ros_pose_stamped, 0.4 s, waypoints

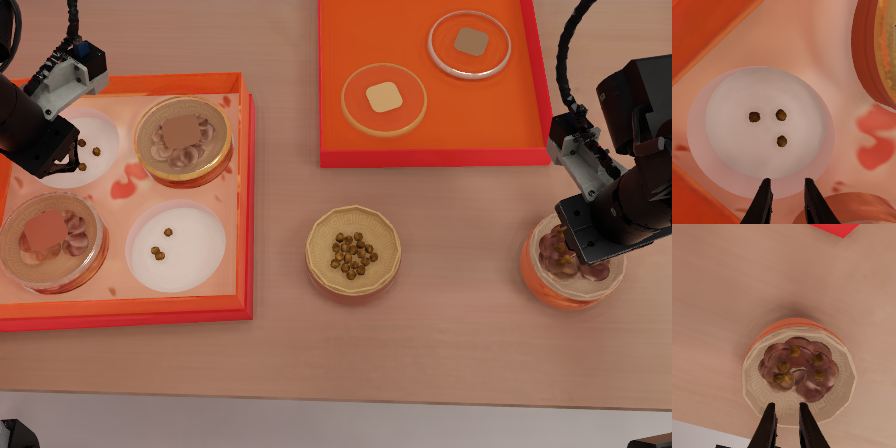R 249 -261 93, 12 4 -99, 34 -94 0, 18. L 355 316 79, 13 -7 -99, -57 -82 -2, 25. Camera -4 0 725, 39 0 -92, 0 -100 0
right_pose: {position: {x: 0.2487, y: -0.2607, z: 0.0926}, orientation: {x: -0.983, y: -0.170, z: -0.065, w: 0.009}}
right_gripper: {position: 0.0181}
left_pose: {position: {x: 0.3549, y: 0.3155, z: 0.0793}, orientation: {x: 0.951, y: -0.300, z: 0.075, w: 0.013}}
left_gripper: {position: 0.0250}

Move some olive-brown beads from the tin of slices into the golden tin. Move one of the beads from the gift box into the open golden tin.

right_pose: {position: {x: 0.2581, y: -0.2556, z: 0.0784}, orientation: {x: -0.980, y: -0.188, z: -0.064, w: 0.004}}
right_gripper: {position: 0.0183}
left_pose: {position: {x: 0.3668, y: 0.3126, z: 0.0642}, orientation: {x: 0.929, y: -0.363, z: 0.068, w: 0.005}}
left_gripper: {position: 0.0248}
